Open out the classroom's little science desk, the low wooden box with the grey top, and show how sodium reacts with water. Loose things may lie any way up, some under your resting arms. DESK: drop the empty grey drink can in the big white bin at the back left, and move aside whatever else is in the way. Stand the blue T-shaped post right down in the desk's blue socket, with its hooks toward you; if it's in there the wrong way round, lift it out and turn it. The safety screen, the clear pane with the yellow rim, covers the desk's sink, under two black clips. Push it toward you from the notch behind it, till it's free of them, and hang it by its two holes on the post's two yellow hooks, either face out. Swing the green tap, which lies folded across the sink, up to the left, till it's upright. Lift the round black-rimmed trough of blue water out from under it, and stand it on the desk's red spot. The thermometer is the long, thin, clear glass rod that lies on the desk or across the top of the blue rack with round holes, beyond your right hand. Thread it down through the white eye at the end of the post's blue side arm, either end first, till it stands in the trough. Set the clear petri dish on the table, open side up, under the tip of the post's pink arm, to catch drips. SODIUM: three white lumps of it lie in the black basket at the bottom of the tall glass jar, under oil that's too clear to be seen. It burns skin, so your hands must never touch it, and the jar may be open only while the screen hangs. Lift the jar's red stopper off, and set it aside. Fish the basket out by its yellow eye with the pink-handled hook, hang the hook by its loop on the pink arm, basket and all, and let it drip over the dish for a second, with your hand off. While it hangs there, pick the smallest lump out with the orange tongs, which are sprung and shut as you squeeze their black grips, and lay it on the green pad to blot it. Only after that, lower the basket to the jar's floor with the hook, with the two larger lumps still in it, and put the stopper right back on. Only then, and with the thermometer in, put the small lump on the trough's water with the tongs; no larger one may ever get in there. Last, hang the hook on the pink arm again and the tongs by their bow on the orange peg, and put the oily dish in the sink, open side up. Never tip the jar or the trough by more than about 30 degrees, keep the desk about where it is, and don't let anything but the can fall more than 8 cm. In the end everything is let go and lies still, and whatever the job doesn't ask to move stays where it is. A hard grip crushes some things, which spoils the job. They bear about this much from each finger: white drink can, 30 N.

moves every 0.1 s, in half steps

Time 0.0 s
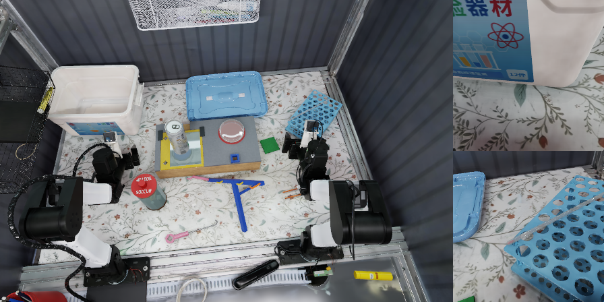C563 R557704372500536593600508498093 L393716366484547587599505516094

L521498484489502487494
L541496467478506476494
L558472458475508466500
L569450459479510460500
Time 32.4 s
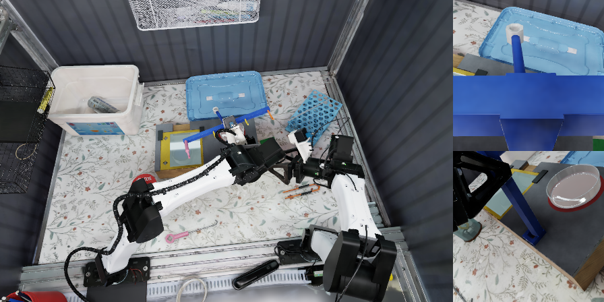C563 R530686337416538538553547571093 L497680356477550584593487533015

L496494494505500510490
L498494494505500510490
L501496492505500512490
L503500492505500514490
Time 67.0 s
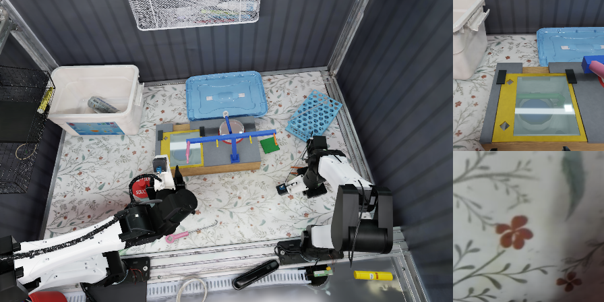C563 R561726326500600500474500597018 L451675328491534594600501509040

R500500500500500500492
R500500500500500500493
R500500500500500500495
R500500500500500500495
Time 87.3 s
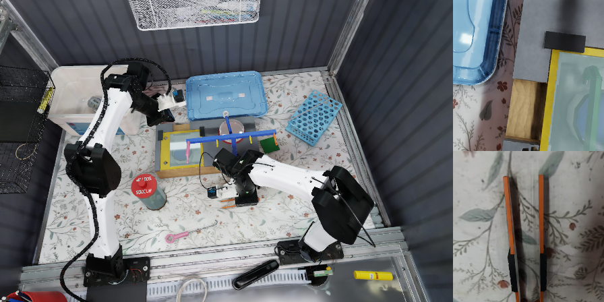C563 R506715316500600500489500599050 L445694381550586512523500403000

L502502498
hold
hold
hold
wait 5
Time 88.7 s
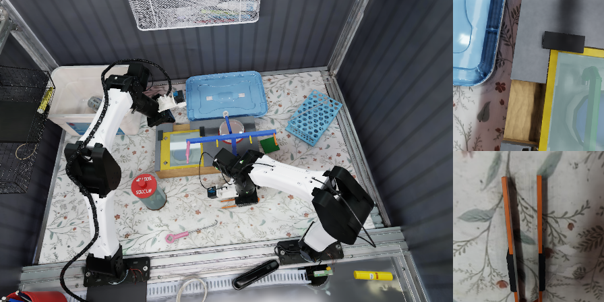C563 R506715317499600502489498599037 L445696381550586511523499403000

R452490524541496515490 L522546526506496500500
R444492524549494520500 L522546526506496500500
R442494525551494520500 L520542520506498500500
R437492531554494522500 L513540515
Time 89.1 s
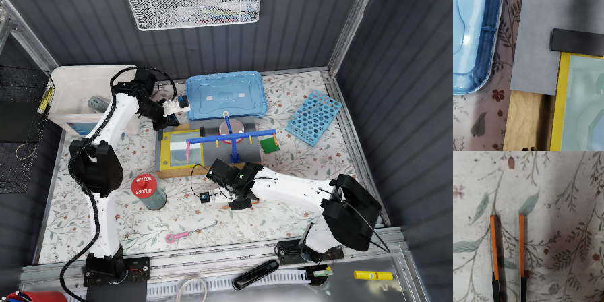C563 R498713318490597522483477596032 L448704382550586511523499403000

R440492525552494522500 L505538508502498502500
R442492519548494522500 L502536504500496502500
R442492517548494522500 L502524504
R440490521548494524500 L502514504
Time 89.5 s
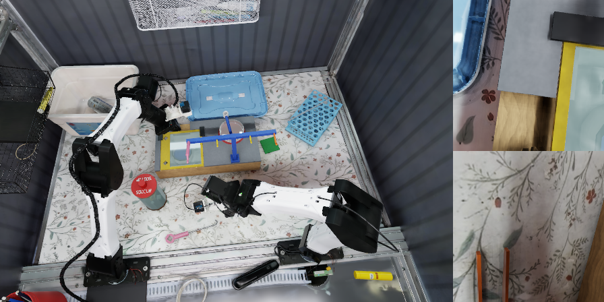C563 R491714317480589540478456587032 L448710381550586510523498403000

R436484527552494526500 L501500510
R431480531556494529500 L501498508
R425468536558494533500 L502498500504496502500
R423462538557496535500 L505496492506496502500
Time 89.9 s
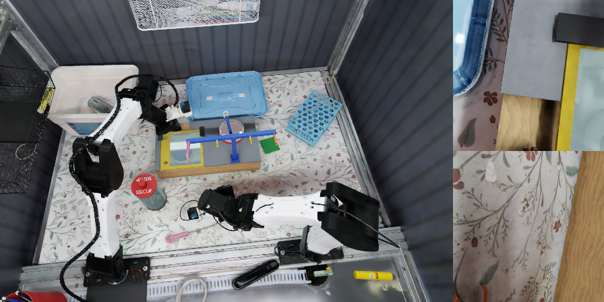C563 R483713319468576557479436573032 L448710382551585511523499403000

R427458538555496535500 L503494482504496502500
R431454535553498534500 L502494472
R440456527548498532500 L505494466
R446460522542498527500 L505494460
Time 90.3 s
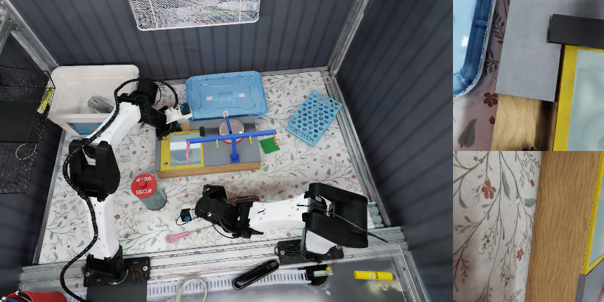C563 R476711322459560569482421559032 L448710381551584515524503403000

R452464518540498527500 L504494456496498506500
R457466515538498525500 L504494454494500505500
R461468513536498525500 L504494450494500505500
R463464511534498525500 L504494450494498505500
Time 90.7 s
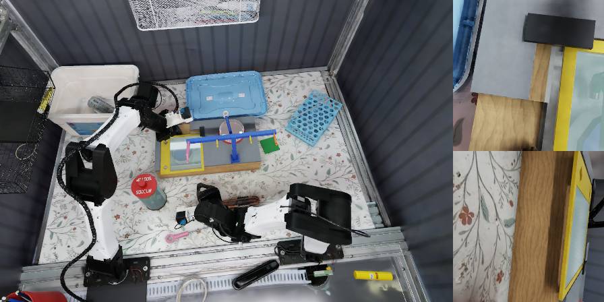C563 R469710323452545575485411544032 L449710377551584516524504403000

R463460511534498527500 L502496446492498505500
R465462509534498527500 L503496444490498505500
R467462507534498527500 L502494456492498505500
R469460506534498529500 L498488470496498504500
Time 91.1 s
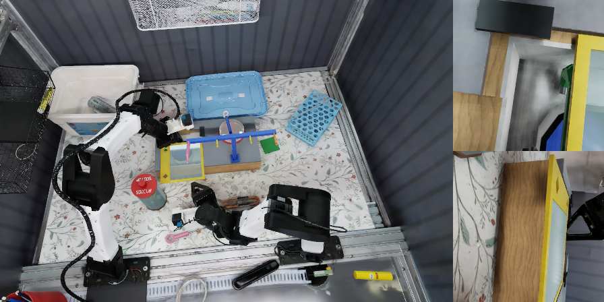C563 R464709324447532578489405531032 L450713370550586512523499403000

R470458504534498529500 L497480484
R472458504534498529500 L497476488
R476476504528498522500 L497476490
R478488504525498518500 L497476490
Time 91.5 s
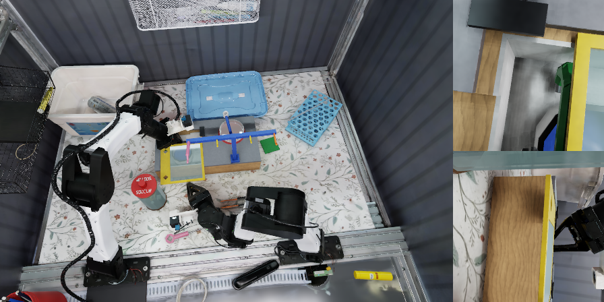C563 R461711325443520580490402518032 L450712369550586511524499403000

R482482503517500517500 L497462486496500504500
R486472503512500521500 L495452484492500503500
R492462501508502521500 L493440493494500502500
R494468502504502520500 L492436499
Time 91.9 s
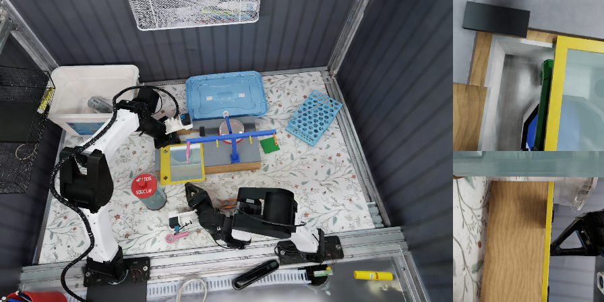C563 R459711325442516580491401513032 L449707367549587507524495403000

R494476500503502516500 L492438505
R496478500503502516500 L493452507
R496480500503502514500 L493458509506502498500
R498484500503502512500 L493462513508502499500
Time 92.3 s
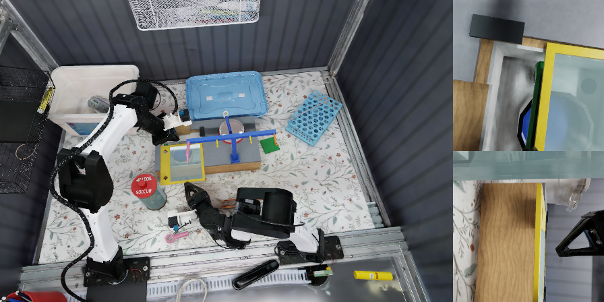C563 R459709325442513580495401513032 L449702366548588505524493403000

R498488500501502508500 L493460517510502499500
R498490500 L490458521514502497500
R500494500 L488460523514500497500
L488462523514500497500
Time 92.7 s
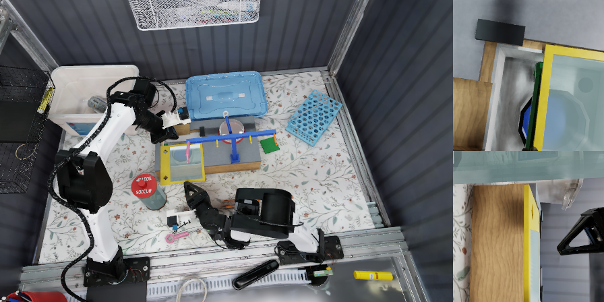C563 R459708325442511581498401512032 L448699366548587506524494403000

L488460525514500497500
L490462523514502497500
L492468521512502497500
L494472520512502499500
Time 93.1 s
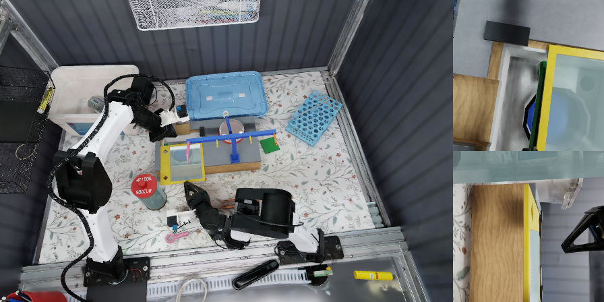C563 R459708325442511581498401512032 L448697367548587507525495403000

L494474520512502499500
L494476520512502497500
L494478520512502497500
L497480518510502499500
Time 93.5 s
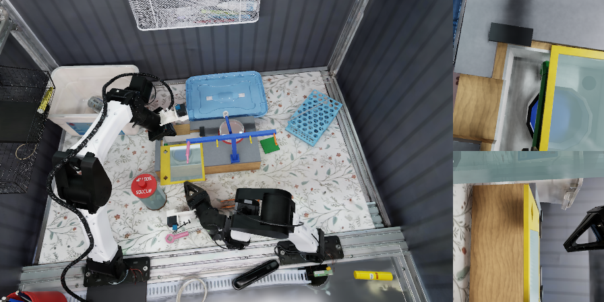C563 R459708325442511581498401512032 L447696368548587509524496403000

L499484514508502499500
L501490508
hold
hold
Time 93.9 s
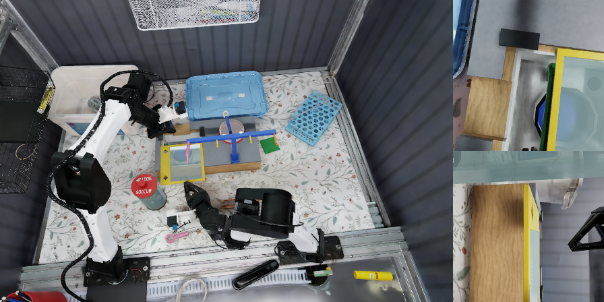C563 R459708325442511581498401512032 L447694369549587511523500403000

hold
R487504507500496500500
R475506514500492500500
R470506524500492500500
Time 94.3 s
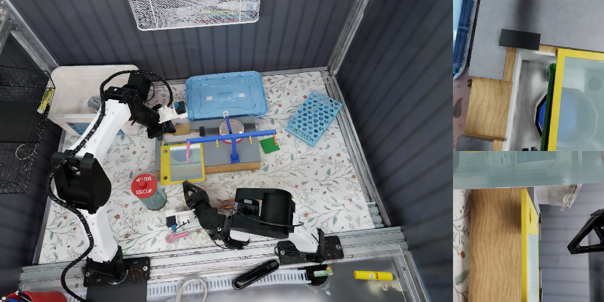C563 R457707325441510580499401512032 L447694370549586512523500403000

R472512528500494498500
R477522530500498494500
R480530528499498490500
R484530519499496490500
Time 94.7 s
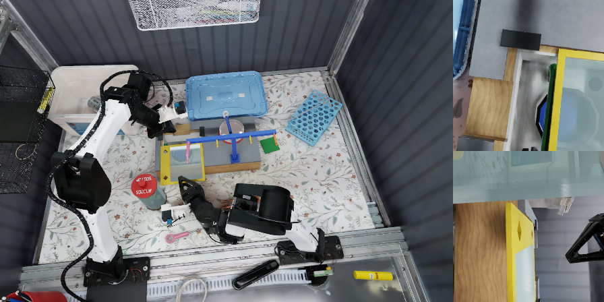C563 R454706330441509580501401512032 L447694370549586512523500403000

R491518511499498490500
R498510506499498490500
R496496506500498494500
R495478508502498500500
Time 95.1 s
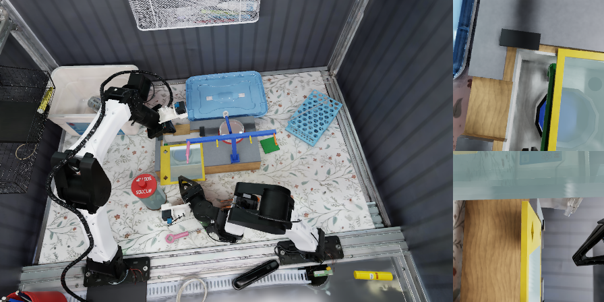C563 R454708330441512580497401513032 L447694370549586512523500403000

R495472508
R496478506
R496488506502498500482
R496494506502498500482
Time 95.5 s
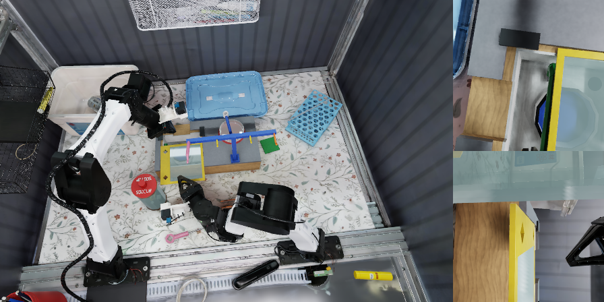C563 R453706330441512580497401513019 L447694369549587511523500403000

R498492506502498500491
R496488506
R498488506
R498488506
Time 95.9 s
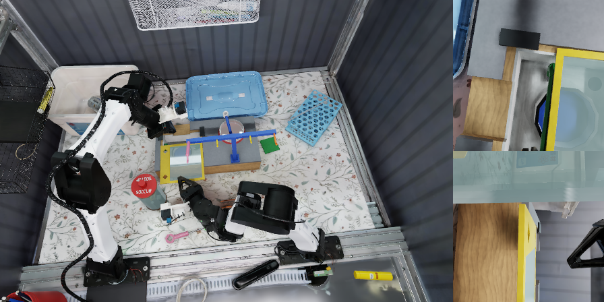C563 R453706330440512579497401513015 L447694369549587511523500403000

R498488504
R498492502
R498494502
R498496502
